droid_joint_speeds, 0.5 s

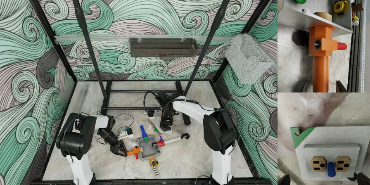R joints 31 121 92 -63 -1 -45, 338 -102 55, -2 0 -100, 97 -26 -2, 87. L joints -12 110 51 -57 46 62, 174 142 29, -46 -64 -62, -69 -18 70, 38. Camera -52 74 844, 63 -1 -78, -1 -100 1

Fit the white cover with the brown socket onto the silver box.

[0.00, 0.04, -0.09, 0.14, 0.00, 0.00, 0.09, 0.00, 0.00, 0.00, 0.00, 0.00, 0.00, 0.66]
